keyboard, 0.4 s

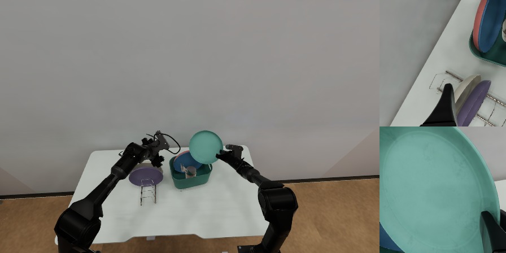R 199 805 585, -30 50 81, 93 34 13, 4. L -140 684 493, 19 78 59, 55 41 -72, 69. Camera 1056, 1 72 70, 100 -2 0

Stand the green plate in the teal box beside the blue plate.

R> a51 r37 w7 i18 q22 l25 x4
